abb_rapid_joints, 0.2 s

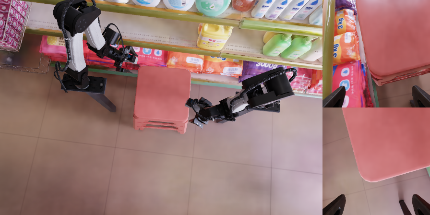R joints 112 110 21 29 15 36, -70 -133 80, 5 54 -84, 95 -28 -12, 94. L joints -27 116 19 29 42 71, 161 212 82, -6 -72 -69, -96 22 -15, 93. Camera -273 24 1147, 20 1 -98, 11 -99 1
T_ROB_R: MoveAbsJ [112.0,110.2,21.2,28.8,14.6,36.4], vmax, fine, tool0;
T_ROB_R: g_MoveTo 93.6;
T_ROB_L: MoveAbsJ [-27.1,116.1,18.7,29.1,41.6,70.9], vmax, fine, tool0;
T_ROB_L: g_MoveTo 92.9;

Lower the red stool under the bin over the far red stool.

T_ROB_R: MoveAbsJ [113.1,108.9,21.1,22.7,9.7,37.3], vmax, fine, tool0;
T_ROB_R: g_MoveTo 94.0;
T_ROB_L: MoveAbsJ [-26.4,115.2,18.4,23.3,36.9,75.8], vmax, fine, tool0;
T_ROB_L: g_MoveTo 94.0;
